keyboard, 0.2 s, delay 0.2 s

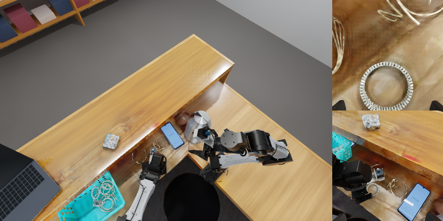R 115 706 208, -83 52 23, 27 1 96, 79. L -67 1047 172, -3 92 40, 100 2 4, 87. Camera 1092, 0 89 45, 100 0 0

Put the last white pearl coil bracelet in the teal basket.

L> d1 f5 w2
